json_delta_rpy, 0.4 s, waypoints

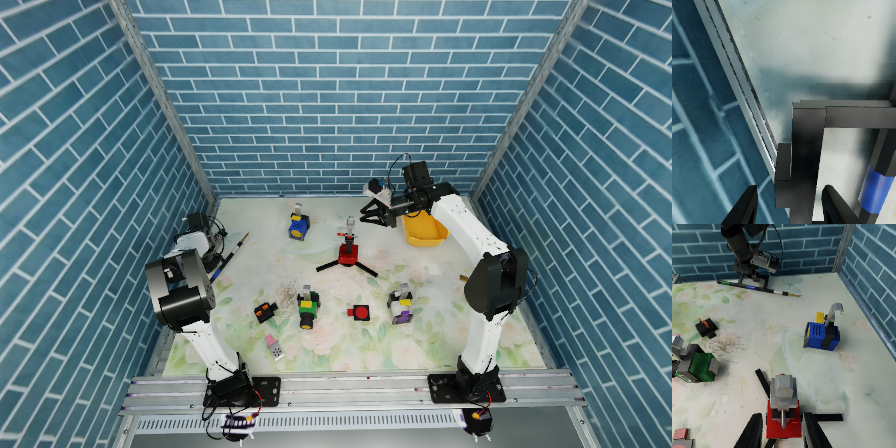R 417 -38 256, 11 87 -48, 99 -11 1, 28. L 378 511 48, 19 42 -89, -33 -82 -46, 44. Camera -127 61 877, 64 -2 -77, -2 -100 1

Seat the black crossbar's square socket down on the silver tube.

{"right": {"position": {"x": 0.1, "y": 0.0, "z": -0.3}}, "left": {"position": {"x": 2.6, "y": 6.2, "z": -15.7}, "rotation": {"roll": -0.5, "pitch": 0.2, "yaw": -1.0}}}
